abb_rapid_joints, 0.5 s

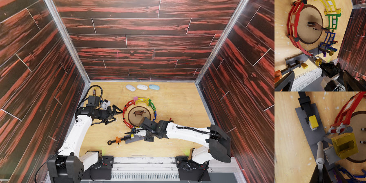R joints 65 88 57 -36 2 -25, 155 3 101, 20 34 -92, 98 -6 19, 7. L joints -1 66 56 -55 45 -32, 239 182 210, 26 -72 -64, 22 -60 76, 83. Camera -114 51 911, 62 0 -78, 0 -100 0
T_ROB_R: MoveAbsJ [64.5,87.9,57.2,-35.8,2.0,-24.7], vmax, fine, tool0;
T_ROB_R: g_MoveTo 7.0;
T_ROB_L: MoveAbsJ [-1.3,66.2,55.5,-54.9,45.4,-31.9], vmax, fine, tool0;
T_ROB_L: g_MoveTo 83.3;

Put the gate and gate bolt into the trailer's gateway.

T_ROB_R: MoveAbsJ [64.4,87.6,55.9,-35.9,3.3,-24.9], vmax, fine, tool0;
T_ROB_R: g_MoveTo 0.0;
T_ROB_L: g_MoveTo 83.7;
